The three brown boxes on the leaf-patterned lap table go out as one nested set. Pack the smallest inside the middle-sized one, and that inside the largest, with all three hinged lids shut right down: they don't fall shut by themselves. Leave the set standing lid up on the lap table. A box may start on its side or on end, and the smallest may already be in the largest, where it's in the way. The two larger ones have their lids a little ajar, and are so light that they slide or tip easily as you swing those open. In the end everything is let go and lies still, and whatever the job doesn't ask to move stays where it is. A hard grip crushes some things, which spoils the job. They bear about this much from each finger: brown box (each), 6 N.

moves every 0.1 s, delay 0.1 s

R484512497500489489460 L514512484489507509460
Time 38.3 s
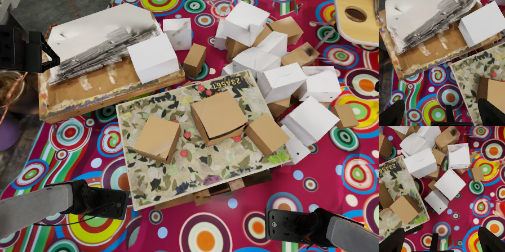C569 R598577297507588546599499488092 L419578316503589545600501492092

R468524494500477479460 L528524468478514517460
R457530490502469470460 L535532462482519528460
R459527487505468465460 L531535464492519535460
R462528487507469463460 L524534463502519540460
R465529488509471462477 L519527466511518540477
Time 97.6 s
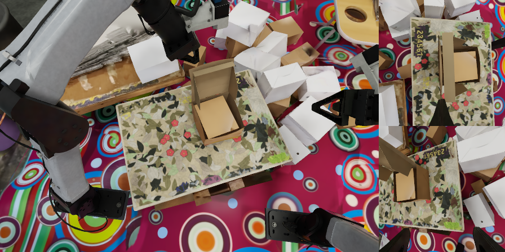C569 R576599299457580541590538521079 L502594327548587497525483405000

L513495515503505490500
L511497515503503492500
L509496515504503492500
L507496514504502493500
L506498513502502494500
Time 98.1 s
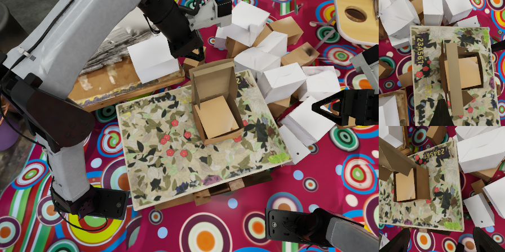C569 R576599299457580541590538521079 L506595330553585498522484404000

L505502512501502495500
L505503512501502495500
L504499511502502495500
L503498509501502495500
L502498508501502496500
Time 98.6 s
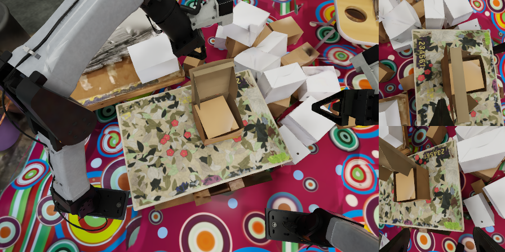C569 R576599299457580541590538521079 L507596331554584498521484404000

L502498508501501496500
L502498509501501496500
L502498508501501496500
L501498507501501497500
L502496505502501497500
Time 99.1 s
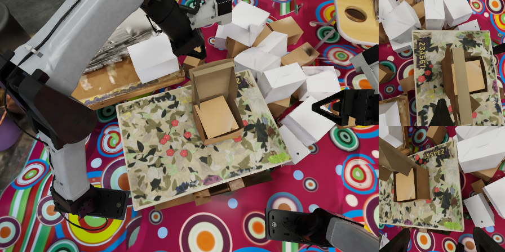C569 R576599299457580541590538521079 L507598333556583497521482404000

L502494503502501498500
L502494501
L501495501
L500498500
hold
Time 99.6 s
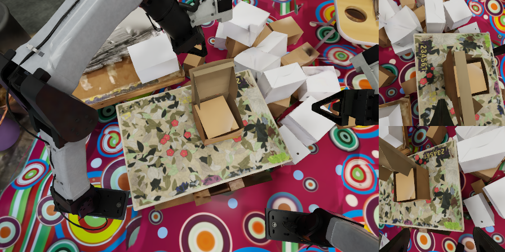C569 R576599299457580541590538521079 L507596334558582498519484403000

hold
hold
L498506499
L498511499
L497517497
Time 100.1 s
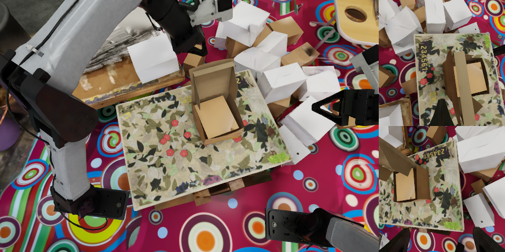C569 R576599299457580541590538521079 L508598334558582498519484403000

L495516494
L497505486
L499492478503500499500
L502485470504499498500
L506484466503499499500
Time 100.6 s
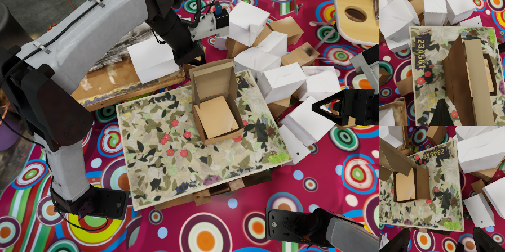C569 R576599299457580541590538521079 L508605331557582497519483403000

L508493459
L508503458
L507511456
L506515457500497501500
L502509470500497501500
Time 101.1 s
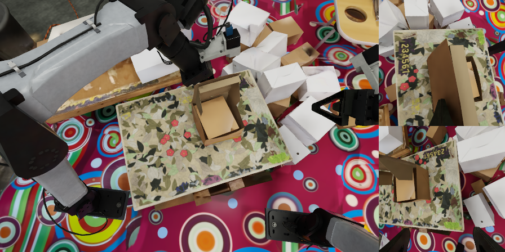C569 R576599299457580541590538521079 L514608316558581497517484403000

L500511471500496502500
L502514470501496501500
L503522465501497501500
L503525465500497502500
L498518477500496502500
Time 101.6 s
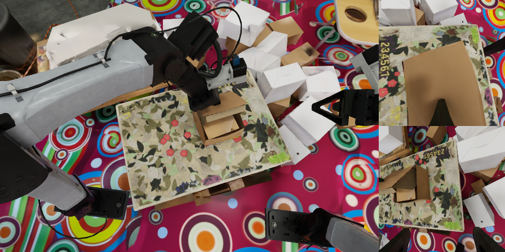C569 R576599299457580541590538521079 L518616305558581497516484403000

L496518483500496502500
L496516488501496500500
L497516487501497501500
L495510488
L496508491
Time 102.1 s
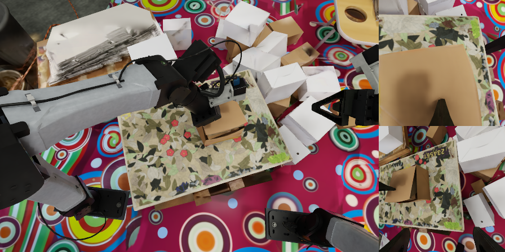C569 R576599299457580541590538521079 L518625301557582497518483403000

L496509494
L495510493
L495508493
L495509493
L496509494
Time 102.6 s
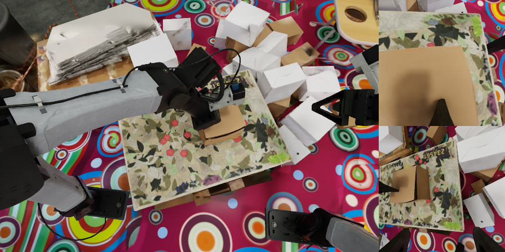C569 R576599299457580541590538521079 L519627300558582498519484403000

L495512493
L495513493
L495512493
L495510494
L495509494
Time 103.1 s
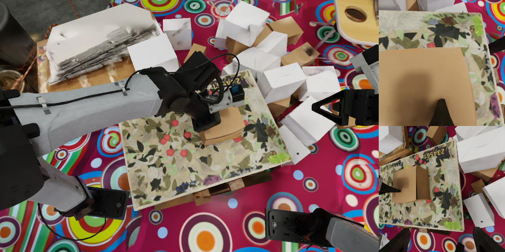C569 R576599299457580541590538521079 L519629300558581498519484403000

L495509494
L495509494
L495505495
L495504496
L495504497
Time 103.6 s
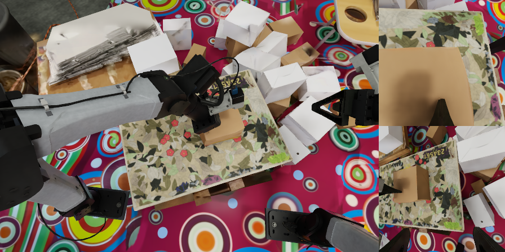C569 R576599299457580541590538521079 L519630299558581499519485403000

L496504498
L497503499
L497503499
L498503499
L498503499
L498503499
L498502499
L500494499
L502486500
L505477501
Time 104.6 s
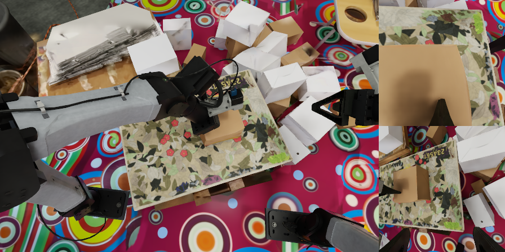C569 R576599299457580541590538521079 L517630298556583498520484403000

L510469505502500498500
L512470508503500495500
L516471511505500492500
L516473510504500492500
L516473510504501492500
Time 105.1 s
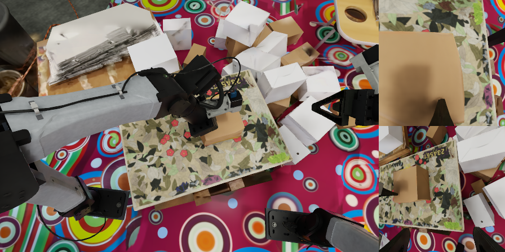C569 R576599299457580541590538521079 L515629296551586496522483404000

L516473510504501491500
L516473510504501491500
L513477507503501493500
L510483505502501494500
L506489502501501496500
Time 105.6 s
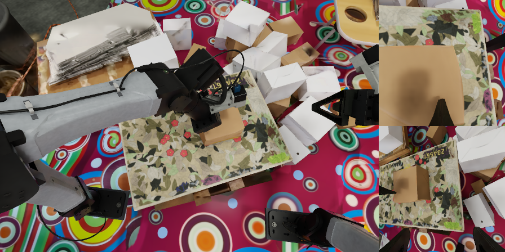C569 R576599299457580541590538521079 L518624299555584499521485403000

L503494501
L501495500
L501496500
L500498500
L500498501
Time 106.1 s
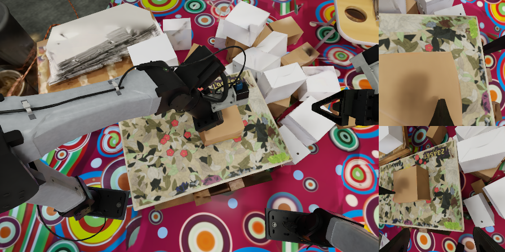C569 R576599299457580541590538521079 L519623298556583498520484403000

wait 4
L486494500501500500540
L472488500501500500540
L461485499500500501540
L453492497499500503540
L455501495497501504540
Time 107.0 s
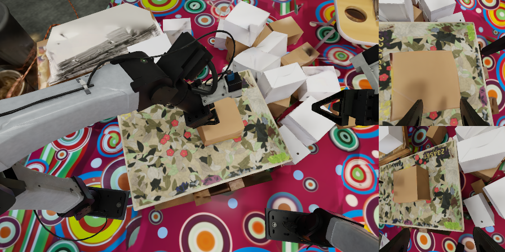C569 R576599299457580541590538521079 L511613300560580503521488403067

L459506494497502504524
L467508494497502504509
L472509492496502504500
L476510492496502504500
L478512493496502504500
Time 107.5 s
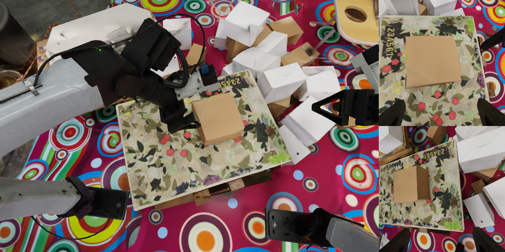C569 R576599299457580541590538521079 L500608300560580503520488403091

L481513493496501504500
L483515493495501504500
L484515493495501504500
L484515493495501504500
L484515493495501504500
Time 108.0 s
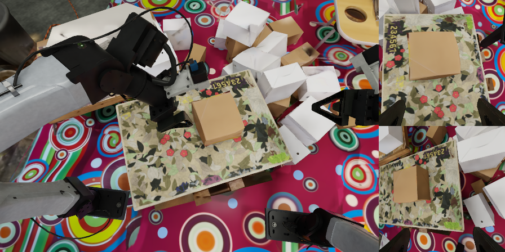C569 R576599299457580541590538521079 L495606300560580503520489403091

L485515493495501504500
L488516493495500504500
L490517493495500504500
L492518492495500504500
L492518493494500504500
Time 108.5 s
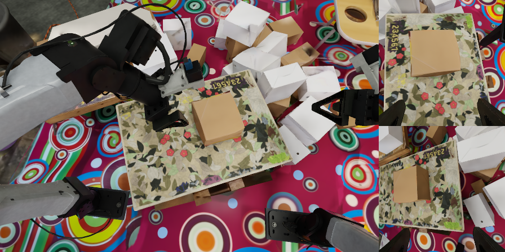C569 R576599299457580541590538521079 L494605300560580503519490402091

L492519493494500504500
L492518493495500504500
L494515495496500503500
L497509497497500502500
L498505499
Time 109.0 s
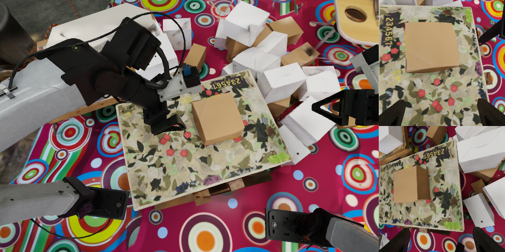C569 R576599299457580541590538521079 L492609298558581500520486403091

L499504499
L500503500
L500503500
L500502500
L500502500
L500502500
L500502500
L500502500
hold
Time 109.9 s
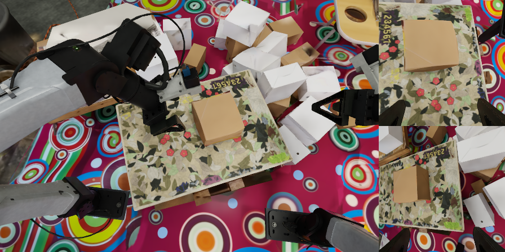C569 R576599299457580541590538521079 L492609298558582499520485403091

hold
hold
hold
hold
hold
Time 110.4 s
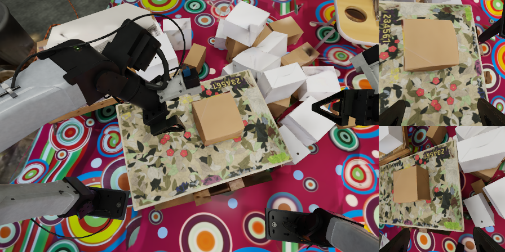C569 R576599299457580541590538521079 L492609298558582499520485403091

hold
hold
hold
hold
hold
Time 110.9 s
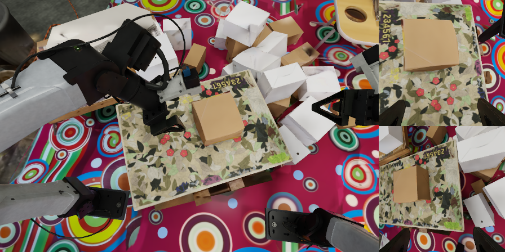C569 R576599299457580541590538521079 L492609298558582499520485403091

hold
hold
hold
hold
hold
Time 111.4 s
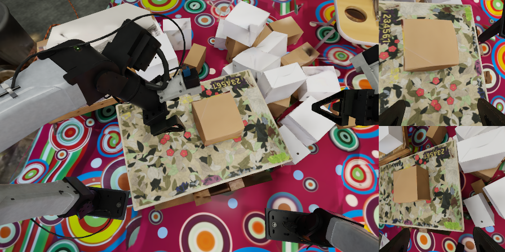C569 R576599299457580541590538521079 L492609298558582499520485403091

done
